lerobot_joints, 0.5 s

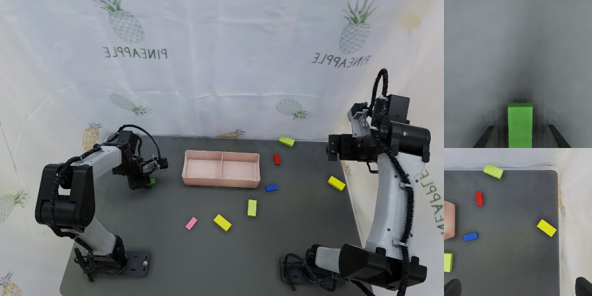R joints -13 78 98 -85 -5 -11, 274 -355 300, 44 0 -90, 0 -100 0, 94. L joints -2 96 52 -42 13 68, 283 265 16, 6 -23 -97, -94 -35 2, 42. Camera -117 -14 926, 52 1 -85, 4 -100 2
{"right_j1.pos": -12.5, "right_j2.pos": 77.6, "right_j3.pos": 97.9, "right_j4.pos": -84.5, "right_j5.pos": -5.5, "right_j6.pos": -11.4, "right_grip.pos": 100, "left_j1.pos": -1.6, "left_j2.pos": 96.2, "left_j3.pos": 52.2, "left_j4.pos": -41.7, "left_j5.pos": 13.3, "left_j6.pos": 67.8, "left_grip.pos": 44}

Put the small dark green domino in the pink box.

{"right_j1.pos": -12.5, "right_j2.pos": 77.6, "right_j3.pos": 97.9, "right_j4.pos": -84.5, "right_j5.pos": -5.5, "right_j6.pos": -11.4, "right_grip.pos": 100, "left_j1.pos": -1.7, "left_j2.pos": 96.2, "left_j3.pos": 52.1, "left_j4.pos": -40.8, "left_j5.pos": 13.3, "left_j6.pos": 67.3, "left_grip.pos": 39}
